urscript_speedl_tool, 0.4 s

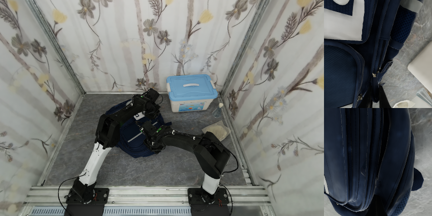R -59 814 373, -25 95 19, 74 31 -60, 0. L -31 814 604, 32 91 27, 54 -41 73, 11. Camera 880, 1 77 63, 100 -1 0

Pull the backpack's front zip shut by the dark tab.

speedl(in_tool([0.000, 0.000, 0.000, 0.00, 0.00, 0.00]), a=5) # right
rq_move(255) # right
speedl(in_tool([0.041, 0.033, 0.008, -0.14, 0.07, -0.38]), a=5) # left
rq_move(239) # left
